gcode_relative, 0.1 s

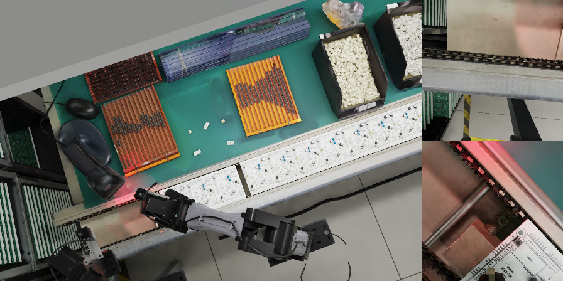R 236 112 21, 23 22 -95, 72 -70 1, 6. L 142 320 104, 16 2 -99, 10 -100 0, 30. Camera 149 -5 1337, 18 -6 -98, -33 -94 0

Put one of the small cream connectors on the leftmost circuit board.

T1 G91 G1 X-0.3 Y-0.3 Z-0.5 A-0.2 B-0.2 C0.2 S1.0
T2 G91 G1 X0.0 Y0.0 Z0.0 A0.0 B0.0 C0.0 S30.1
